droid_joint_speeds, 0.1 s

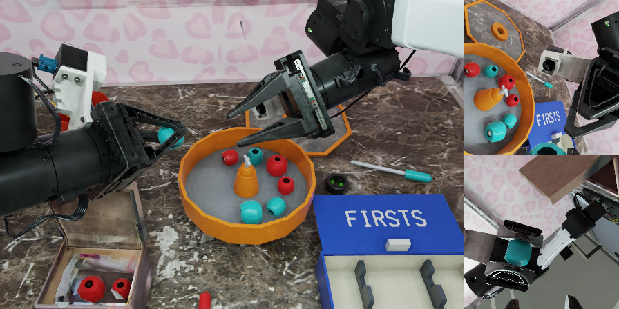R joints 22 112 97 -69 -75 45, 297 -17 245, -33 91 -24, -53 -39 -75, 33. L joints -33 59 41 0 16 -50, 276 71 249, 62 -73 -31, -27 -56 78, 26. Camera -56 19 543, 71 -4 -70, -6 -100 0

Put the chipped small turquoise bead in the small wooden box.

[0.00, 0.00, 0.00, 0.00, 0.00, 0.00, 0.67, -0.19, 0.75, 0.88, -1.30, -0.46, 0.06, 0.84]
